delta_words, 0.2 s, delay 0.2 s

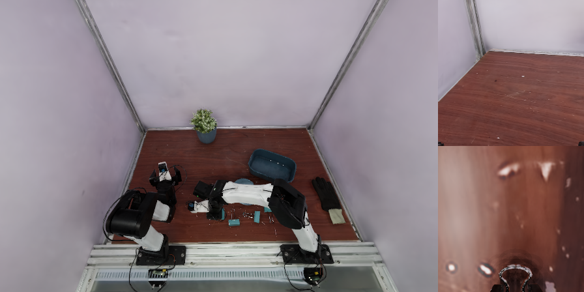R -43 852 288, -16 99 0, 1 0 100, 14. L -283 755 473, -33 12 94, 94 9 32, 87. Camera 874, -1 77 64, 100 1 0

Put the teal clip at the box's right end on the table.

R right 1 down 6 near 1 tipright 1 close 5 L right 0
